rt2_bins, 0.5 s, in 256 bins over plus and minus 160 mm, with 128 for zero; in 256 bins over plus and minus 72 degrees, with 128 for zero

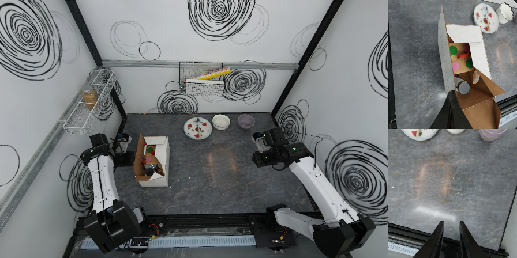R 236 -240 210, 41 10 -91, 26 -97 1, 29. L 253 352 191, 48 -28 -83, -12 -96 25, 0. Camera -138 82 884, 64 -3 -77, -2 -100 2

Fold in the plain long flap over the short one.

0 128 128 128 128 128 128 171 129 99 101 128 128 128 255
